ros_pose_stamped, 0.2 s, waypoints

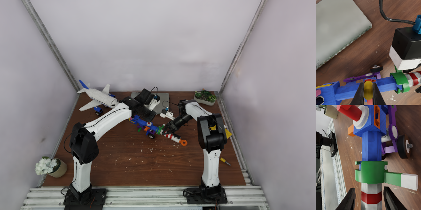R 321 -105 99, -28 75 -61, 64 -33 -70, 44. L 393 -22 165, 38 -32 -86, -65 -76 0, 14. Camera -120 -53 896, 63 -1 -78, -1 -100 1
right_pose: {position: {x: 0.3206, y: -0.1046, z: 0.0986}, orientation: {x: -0.814, y: -0.374, z: -0.033, w: 0.442}}
right_gripper: {position: 0.0437}
left_pose: {position: {x: 0.3928, y: -0.0224, z: 0.1648}, orientation: {x: 0.906, y: -0.334, z: 0.244, w: 0.089}}
left_gripper: {position: 0.0140}

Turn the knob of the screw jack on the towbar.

right_pose: {position: {x: 0.3206, y: -0.1046, z: 0.0954}, orientation: {x: -0.819, y: -0.365, z: -0.031, w: 0.443}}
right_gripper: {position: 0.0448}
left_pose: {position: {x: 0.3908, y: -0.0232, z: 0.1647}, orientation: {x: 0.906, y: -0.334, z: 0.243, w: 0.089}}
left_gripper: {position: 0.0132}
